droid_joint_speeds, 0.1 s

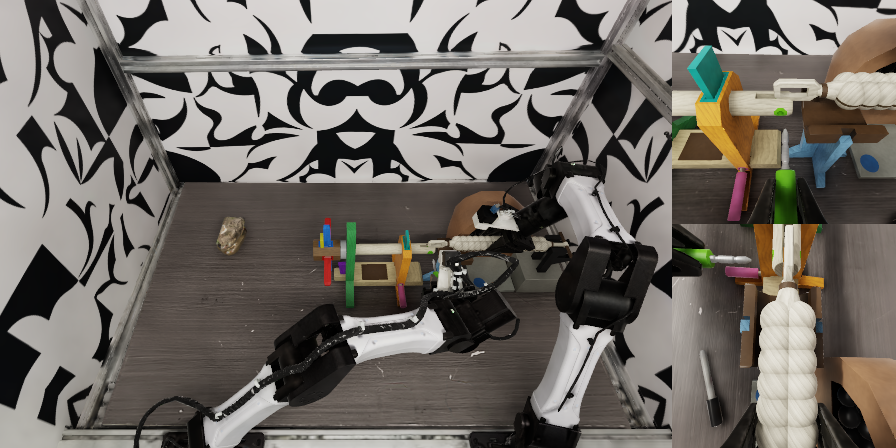R joints -12 123 112 -85 -35 -107, 407 -294 153, 5 58 -82, 100 3 8, 39. L joints -70 135 111 -28 -58 -49, 318 -166 138, 90 0 -43, 1 -100 1, 13. Camera -126 59 882, 63 0 -78, 0 -100 0

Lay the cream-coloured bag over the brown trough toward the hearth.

[0.02, -0.06, -0.16, 0.16, 0.04, 0.02, 0.74, 0.00, 0.00, 0.00, 0.00, 0.00, 0.00, 1.00]
